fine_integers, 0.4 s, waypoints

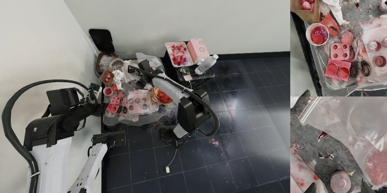R 404 -10 69, 32 35 -88, 80 -60 5, 54. L 232 212 192, 45 -18 -87, -35 -94 1, 60. Camera 112 2 654, 28 -8 -96, -11 -99 5
40397,-971,6883,-25761,-13064,-6801,5359,23188,21201,19181,29040,-5249,7520,6010

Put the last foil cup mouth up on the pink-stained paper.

40079,-2098,6149,-24504,-15715,-4650,5318,23191,21209,19179,29052,-5249,7528,5964
